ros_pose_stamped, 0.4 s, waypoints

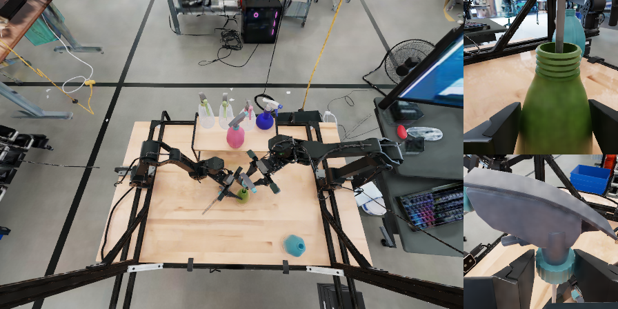R -67 -42 272, -47 79 -39, 86 50 -3, 28. L -67 -39 96, -53 -83 -17, -84 54 -1, 48. Camera -253 8 928, 42 1 -91, 1 -100 0
right_pose: {position: {x: -0.0670, y: -0.0416, z: 0.2723}, orientation: {x: -0.423, y: -0.720, z: -0.264, w: 0.483}}
right_gripper: {position: 0.0277}
left_pose: {position: {x: -0.0668, y: -0.0386, z: 0.0962}, orientation: {x: 0.365, y: -0.673, z: 0.312, w: 0.563}}
left_gripper: {position: 0.0485}

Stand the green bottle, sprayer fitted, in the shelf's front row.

right_pose: {position: {x: -0.0668, y: -0.0400, z: 0.2321}, orientation: {x: -0.423, y: -0.725, z: -0.266, w: 0.474}}
right_gripper: {position: 0.0000}
left_pose: {position: {x: -0.0668, y: -0.0386, z: 0.0958}, orientation: {x: 0.365, y: -0.673, z: 0.311, w: 0.563}}
left_gripper: {position: 0.0045}
